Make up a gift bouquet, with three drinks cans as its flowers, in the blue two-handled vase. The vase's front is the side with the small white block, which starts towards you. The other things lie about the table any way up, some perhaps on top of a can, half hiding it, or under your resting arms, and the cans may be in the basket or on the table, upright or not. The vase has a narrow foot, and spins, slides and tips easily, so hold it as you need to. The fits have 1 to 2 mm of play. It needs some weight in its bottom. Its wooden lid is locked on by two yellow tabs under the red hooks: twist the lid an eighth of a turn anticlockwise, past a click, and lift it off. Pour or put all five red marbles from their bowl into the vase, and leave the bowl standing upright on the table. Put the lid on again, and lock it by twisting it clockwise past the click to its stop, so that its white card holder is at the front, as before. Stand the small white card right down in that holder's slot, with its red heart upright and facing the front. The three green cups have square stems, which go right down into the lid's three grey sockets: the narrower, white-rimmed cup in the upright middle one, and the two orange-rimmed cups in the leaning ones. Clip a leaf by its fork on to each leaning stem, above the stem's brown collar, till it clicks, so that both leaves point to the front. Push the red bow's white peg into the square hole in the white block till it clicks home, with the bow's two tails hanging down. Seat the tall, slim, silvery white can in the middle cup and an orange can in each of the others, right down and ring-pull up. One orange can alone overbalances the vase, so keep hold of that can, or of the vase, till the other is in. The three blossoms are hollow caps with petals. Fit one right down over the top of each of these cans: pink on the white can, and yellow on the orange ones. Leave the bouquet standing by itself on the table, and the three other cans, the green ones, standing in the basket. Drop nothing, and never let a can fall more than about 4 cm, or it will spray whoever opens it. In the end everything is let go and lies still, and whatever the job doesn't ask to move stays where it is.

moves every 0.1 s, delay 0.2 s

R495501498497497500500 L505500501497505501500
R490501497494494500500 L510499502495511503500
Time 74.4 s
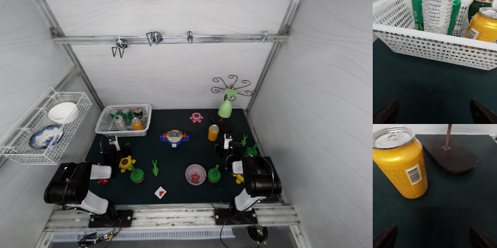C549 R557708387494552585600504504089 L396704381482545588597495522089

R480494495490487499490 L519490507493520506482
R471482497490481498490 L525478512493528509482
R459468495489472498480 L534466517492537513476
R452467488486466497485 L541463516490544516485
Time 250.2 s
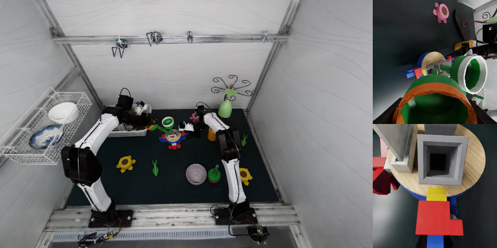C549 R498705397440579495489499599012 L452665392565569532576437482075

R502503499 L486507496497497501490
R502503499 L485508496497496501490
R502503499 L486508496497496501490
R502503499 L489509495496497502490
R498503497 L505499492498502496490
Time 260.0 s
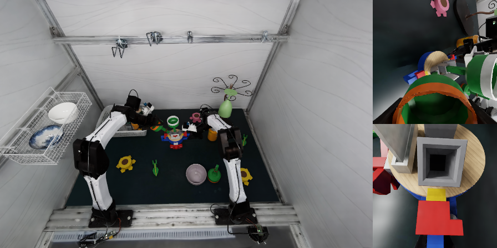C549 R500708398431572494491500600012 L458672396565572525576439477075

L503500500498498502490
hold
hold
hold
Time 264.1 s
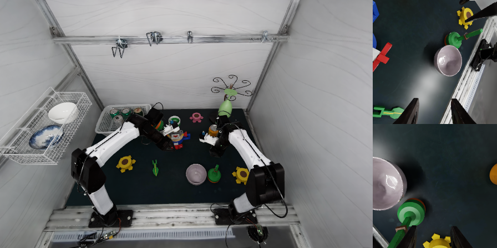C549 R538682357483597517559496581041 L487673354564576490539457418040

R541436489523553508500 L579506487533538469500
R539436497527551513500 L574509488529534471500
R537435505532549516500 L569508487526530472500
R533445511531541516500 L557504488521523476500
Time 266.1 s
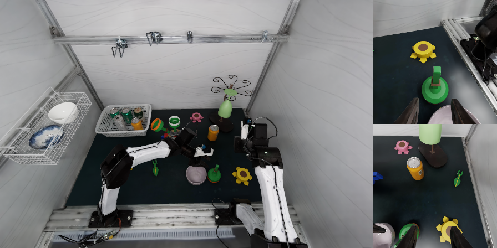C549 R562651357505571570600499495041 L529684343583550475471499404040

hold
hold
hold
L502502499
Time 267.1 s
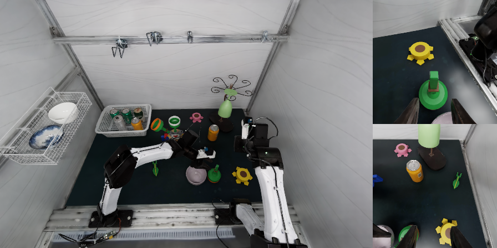C549 R562651357505571570600498495041 L534688340582550472468499405040

L514501505502496500500
L511501505501496500500
L509502504501496500500
L508504503501496501500
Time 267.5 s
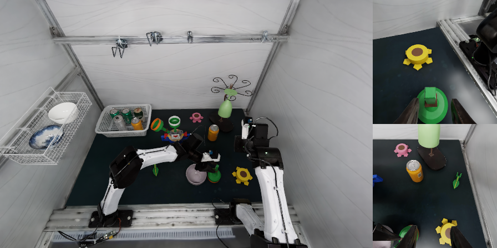C549 R562651357505571570600498495041 L538690338582549472468500405040

L509505502501497501500
L508504503501497501500
L507503504501497501500
L506503504501496501500
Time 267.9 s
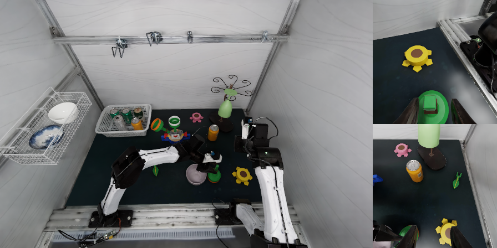C549 R562651357505571570600498495041 L540691337582549472468500405040

L505501505501496501500
L504501505501496501500
L503500505500496501500
L502500506500496501500
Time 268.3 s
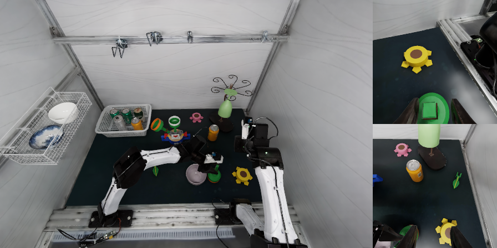C549 R562651357505571570600498495041 L542692337582550472468500405040

L502501506501496501500
L502500506501497500500
L502500505501497500460
L501500503500498500460
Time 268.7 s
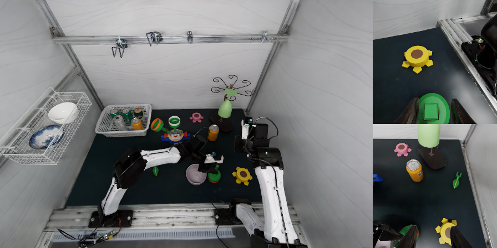C549 R562651357505571570600498495041 L542692338582550473469500405040

L501500502500499500483
L500500501500500500489
L500500500500500500489
L500500500500500500489
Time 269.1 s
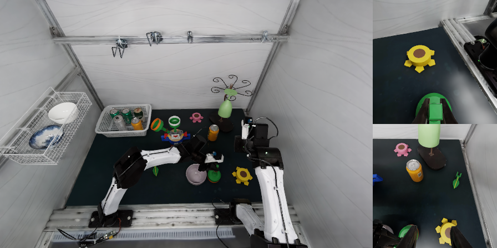C549 R562651357505571570600498495041 L542692338583550475471500404012

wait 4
L498494499
L497488498
L498481502501497500490
L499475506501494500490
L501467512502487498490
L501460516502482496490
L503450523502474491490
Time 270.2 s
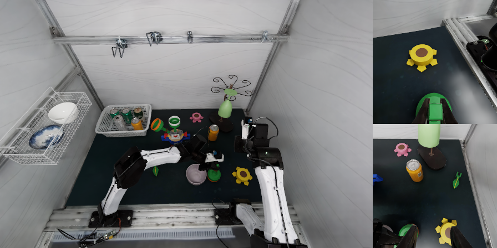C549 R562651357505571570600498495041 L542692341583552479476499403012

L504443529502468487490
R498499501500499499500 L499443530498462483490
R497499501499497498500 L493445530494459480490
R490496505499489494507 L482447528489457477490
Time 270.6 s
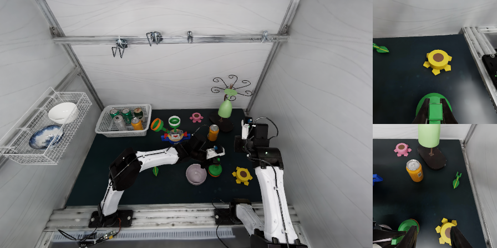C549 R562651357505571570600498495041 L544683347588548503503501400012

R483495508498482491507 L476445527486456473490
R469491514497470485517 L468444526483456468490
R459489517497461480514 L461444524481457464490
R449486519498453477521 L452447523480458460490
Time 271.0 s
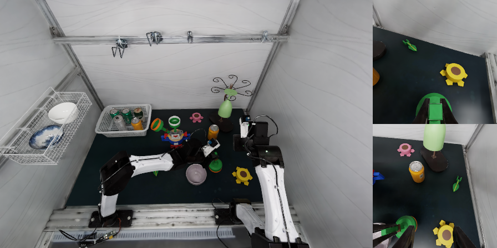C549 R559647359501570571599490508053 L538677352586538533541485410012

R444486519500449474515 L445449523480459457490
R440487517502447473520 L437451522480460453490
R437489514503445473513 L431452521481461450490
R435492509505445474508 L423454519483463447490
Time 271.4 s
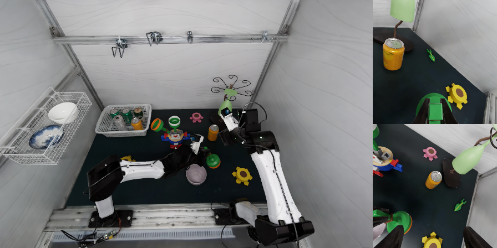C549 R542640366483571568579468552080 L524671357576522561563453439012

R434494506506445475500 L418455517484464445490
R431497501508444475500 L413459514487466444490
R430498498510444476500 L410462512489467443490
R429502493511444478500 L407467510492469444490
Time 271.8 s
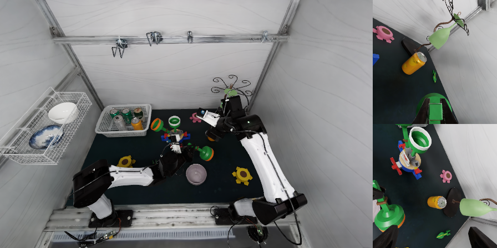C549 R521635369465572560531448580087 L504665360556506582551419471012

R429504489512445479500 L406472508494470445490
R433508487512449482500 L409476503497472447490
R436510486512453484500 L412480500499474449490
R447515489509463488500 L423485497500479456490
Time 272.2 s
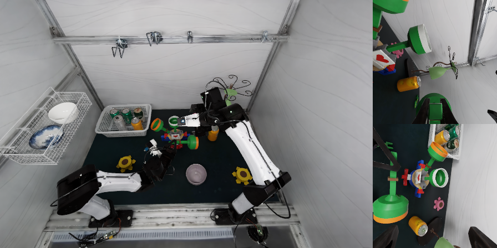C549 R499632368449572548475435572087 L479660362529493596514402489012

R454517492506471491500 L433488496501482463490
R468520495502482494500 L450491495502487473490
R477520498499489496500 L464494496502491482490
R484518499498494498500 L476497497501494489490
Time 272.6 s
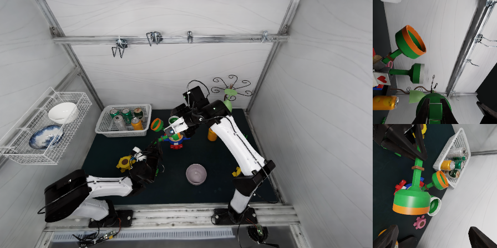C549 R485635366443573538449433553087 L460657362505487599480403488012

R486516500498496499500 L483497498501496493490
R488515500497497499500 L488496498501498495490
R490516500497497499500 L489497498501498497490
R491515500497498499500 L490497498
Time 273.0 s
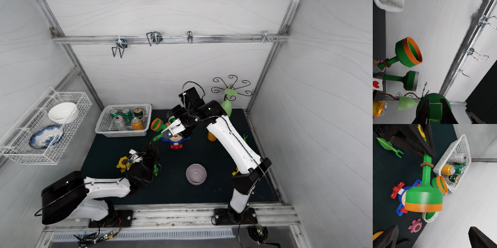C549 R483636366442573537446432550087 L456657361501486599473405487012

R491515500496498499500 L490498498
R492514499496498499500 L492498498
R492514499496498499500 L495499499
R493513499496498499500
